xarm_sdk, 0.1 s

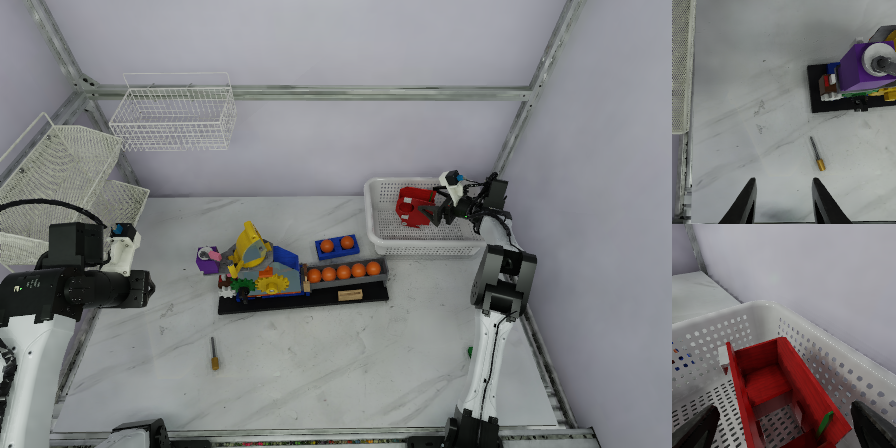R 634 -341 120, 60 76 -26, 79 -61 3, 92. L 249 324 268, 51 0 -86, 0 -100 0, 38. Camera -120 -41 891, 65 -2 -76, -2 -100 1
right.set_servo_cartesian([633.6, -341.2, 119.8, 173.4, -74.9, 58.7])
right.set_gripper_position(839)
left.set_servo_cartesian([248.5, 324.3, 267.8, -179.9, -30.9, -0.3])
left.set_gripper_position(342)

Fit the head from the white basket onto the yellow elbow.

right.set_servo_cartesian([642.2, -331.5, 112.8, 175.7, -75.0, 56.6])
right.set_gripper_position(849)
left.set_servo_cartesian([248.5, 324.4, 267.9, -179.9, -30.9, -0.3])
left.set_gripper_position(346)
